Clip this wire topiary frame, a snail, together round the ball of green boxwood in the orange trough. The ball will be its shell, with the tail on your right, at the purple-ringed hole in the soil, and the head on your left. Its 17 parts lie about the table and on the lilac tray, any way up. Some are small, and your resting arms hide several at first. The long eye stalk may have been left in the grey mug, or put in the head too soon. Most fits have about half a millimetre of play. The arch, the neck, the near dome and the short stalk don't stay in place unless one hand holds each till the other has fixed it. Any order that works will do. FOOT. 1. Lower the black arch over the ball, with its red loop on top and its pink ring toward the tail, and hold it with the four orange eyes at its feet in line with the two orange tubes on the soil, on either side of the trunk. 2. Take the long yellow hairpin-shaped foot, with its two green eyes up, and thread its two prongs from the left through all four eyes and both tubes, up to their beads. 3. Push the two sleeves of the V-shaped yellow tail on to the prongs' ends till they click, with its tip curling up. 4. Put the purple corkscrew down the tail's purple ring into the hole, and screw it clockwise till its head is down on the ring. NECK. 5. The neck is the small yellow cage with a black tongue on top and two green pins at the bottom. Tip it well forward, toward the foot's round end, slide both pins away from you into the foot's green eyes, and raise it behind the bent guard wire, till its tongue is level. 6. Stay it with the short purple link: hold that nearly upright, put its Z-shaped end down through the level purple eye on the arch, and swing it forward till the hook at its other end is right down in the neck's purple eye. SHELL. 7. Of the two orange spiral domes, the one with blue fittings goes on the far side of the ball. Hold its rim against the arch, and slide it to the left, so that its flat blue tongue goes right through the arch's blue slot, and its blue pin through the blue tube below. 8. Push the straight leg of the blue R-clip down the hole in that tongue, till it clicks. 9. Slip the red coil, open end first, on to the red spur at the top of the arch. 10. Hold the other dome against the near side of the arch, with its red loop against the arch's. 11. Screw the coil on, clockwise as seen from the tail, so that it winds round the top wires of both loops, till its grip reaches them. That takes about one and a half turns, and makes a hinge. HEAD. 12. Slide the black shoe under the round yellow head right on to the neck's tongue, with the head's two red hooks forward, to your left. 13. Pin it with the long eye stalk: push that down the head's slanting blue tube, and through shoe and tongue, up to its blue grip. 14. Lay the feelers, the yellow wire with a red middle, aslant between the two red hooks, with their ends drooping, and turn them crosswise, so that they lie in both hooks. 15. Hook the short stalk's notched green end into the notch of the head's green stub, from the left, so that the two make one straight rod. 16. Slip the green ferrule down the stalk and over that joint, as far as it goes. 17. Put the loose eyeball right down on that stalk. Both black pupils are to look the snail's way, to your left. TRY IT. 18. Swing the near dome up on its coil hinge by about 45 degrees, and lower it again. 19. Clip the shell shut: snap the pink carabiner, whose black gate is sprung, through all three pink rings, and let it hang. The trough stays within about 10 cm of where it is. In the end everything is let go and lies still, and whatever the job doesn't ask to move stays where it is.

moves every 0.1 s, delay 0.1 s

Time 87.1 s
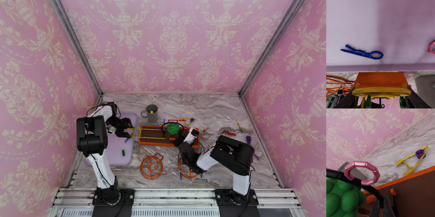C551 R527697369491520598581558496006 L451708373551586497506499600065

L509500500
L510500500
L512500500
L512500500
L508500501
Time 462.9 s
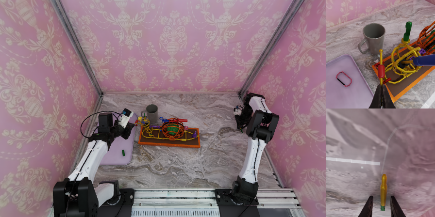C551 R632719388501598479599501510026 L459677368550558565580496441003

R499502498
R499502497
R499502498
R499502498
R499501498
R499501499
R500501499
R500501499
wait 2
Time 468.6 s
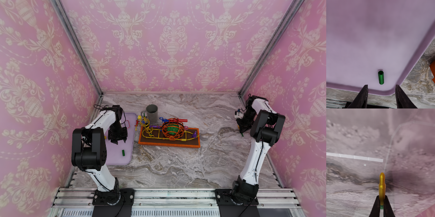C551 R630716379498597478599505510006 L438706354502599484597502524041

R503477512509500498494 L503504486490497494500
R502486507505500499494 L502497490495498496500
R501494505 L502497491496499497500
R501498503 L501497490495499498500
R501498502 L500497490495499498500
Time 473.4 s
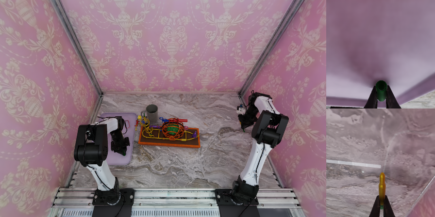C551 R631710382500599487600502510006 L442718343510596473595498530012

L497471501
L497479499
L497487496
L497489496
L497490498
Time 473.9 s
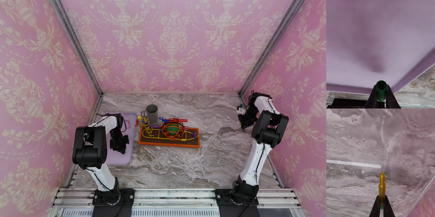C551 R631710382500599487600502510006 L442713343510596473595498530012

L497490498
L497491500
L498493501
L498496500
L499499500
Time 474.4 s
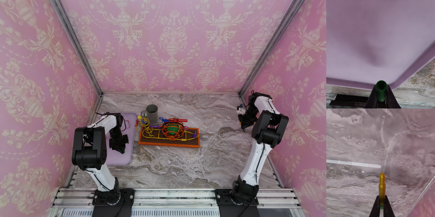C551 R631709382500599487600502510006 L441710343509596472595500530012

hold
hold
hold
R487498509504497501494 L502500511510502495490
R474496519508495503494 L505498522519505490490
R454491532514491507494 L508494533530509486490
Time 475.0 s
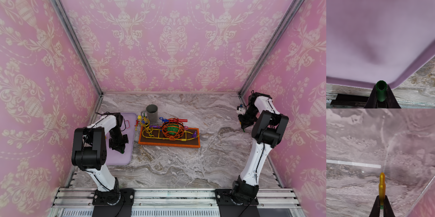C551 R631710383500599487599502510006 L441709344509596475596498529012

R436486542519488511494 L511491539537513483490
R424480545522485514494 L513486542541517484490
R420476545523485516494 L513481546544519485490
R418474540523484517494 L512473546546522488490
R417472536523484518494 L511468545547523491490
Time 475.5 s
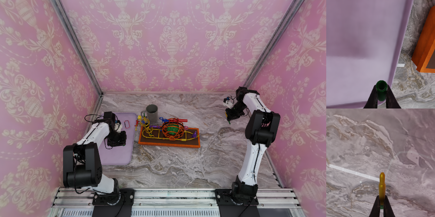C551 R607704397488599507596509528006 L443704354524596515596475510012

R414470529522483519494 L511462541548524495490
R413467525521482520494 L511457538549525497490
R413463522522482520494 L511453533549525501490
R413461520522482519494 L510449530550525504490
R413459519523482518494 L513447527550526508490
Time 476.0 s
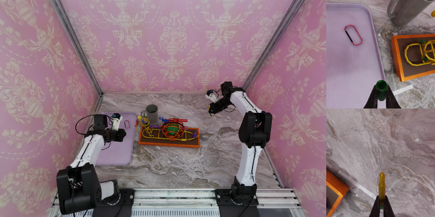C551 R575694405465591523583519552006 L444691364536576554593475474012

R414457521525482517494 L514446525550526510490
R414455518526483516494 L517449521546524511490
R416452514526484516494 L517452516543522512490
R415450508524484518494 L514464512532517509490
R414451502521484520494 L510474509522512506490
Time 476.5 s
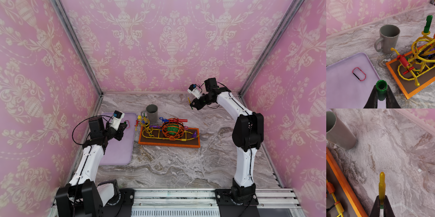C551 R543682410445576534566514574006 L448676369544549575585504447012

R413456496515485521494 L507484507514508503490
R411460491511485522494 L506489505510506502490
R410462485507485523494 L506491504509506501490
R411467482505485523494 L505492504508505501490
R413477475501484521494 L504493503507504501490
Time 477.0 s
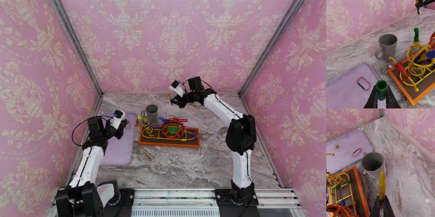C551 R510667404424557531546515587006 L449672370547543577581513443012

R416482470499483520494 L503495503505503500490
R419482464498482520494 L501497503504502500490
R421479459498482520494 L500499502
R433480457498483518494
R444482457498483517494
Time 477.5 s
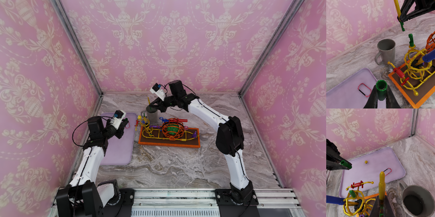C551 R482661391411543513526524594006 L451670371550538578579516441012

R473491473498489513494
R496502488499494509494
R506508499499497506494
R505497502501499505494
R500490498502498505494
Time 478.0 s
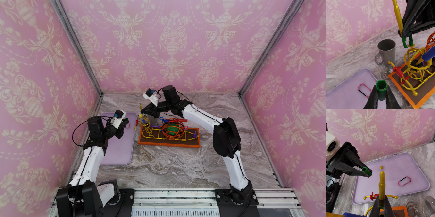C551 R472661380406533500510530595006 L451670371550538578579517441012

R498491497503499504494
R498491497503499504494
R498491497503499504494
R498491498503499504494
R498491498502499503494
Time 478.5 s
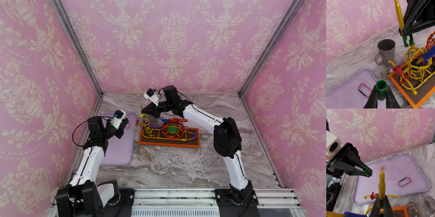C551 R472661380405531500510530595006 L451670371550538578579517441012

R499492499502499502494
R499493499
R500495499
R500497500
R500497500
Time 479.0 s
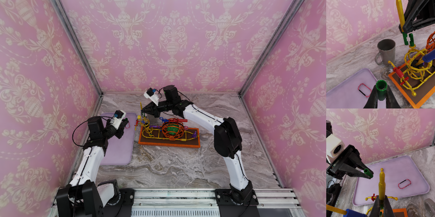C551 R472660380405530500509529595006 L450670371550538578579517441012

R499498500
R499498500
R500498501
R500498501
hold
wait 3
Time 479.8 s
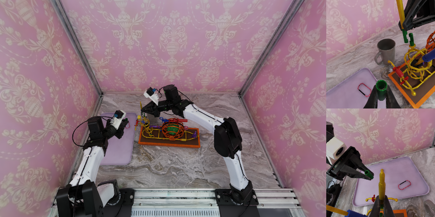C551 R472658380404529500508528596006 L450671371550538577579516441012

R501501499
R503501499
R504501498
R504501497
R503502497
R503506497
R502509498
R502510498
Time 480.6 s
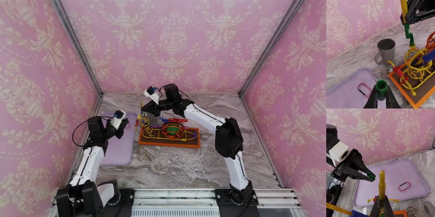C551 R472656380404528500508527596006 L450671371550538577579516441012

R502510498
R502508499
R501504499
hold
hold
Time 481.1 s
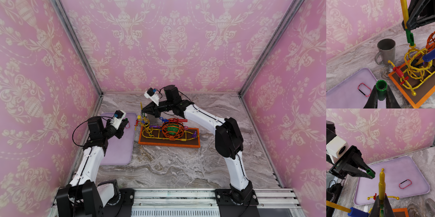C551 R472658379404529499508529595006 L450671371550538577579516441012

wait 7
R501500502
R503500502
R504499503
R505499503500501500494
R505499502
R505500501
